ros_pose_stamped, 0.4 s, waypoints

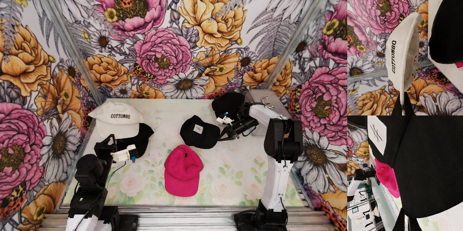R 359 -191 102, -23 78 -58, 23 -53 -81, 6. L 275 306 260, 99 2 -11, -11 13 -98, 3. Camera -61 58 795, 64 -1 -76, -1 -100 0
right_pose: {position: {x: 0.3592, y: -0.1906, z: 0.1024}, orientation: {x: -0.874, y: -0.157, z: 0.050, w: 0.457}}
right_gripper: {position: 0.0058}
left_pose: {position: {x: 0.2749, y: 0.3065, z: 0.2602}, orientation: {x: -0.498, y: 0.555, z: -0.433, w: 0.507}}
left_gripper: {position: 0.0031}

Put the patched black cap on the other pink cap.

right_pose: {position: {x: 0.3004, y: -0.0783, z: 0.1829}, orientation: {x: -0.864, y: 0.031, z: -0.087, w: 0.496}}
right_gripper: {position: 0.0000}
left_pose: {position: {x: 0.2749, y: 0.3065, z: 0.2603}, orientation: {x: -0.497, y: 0.555, z: -0.433, w: 0.507}}
left_gripper: {position: 0.0000}
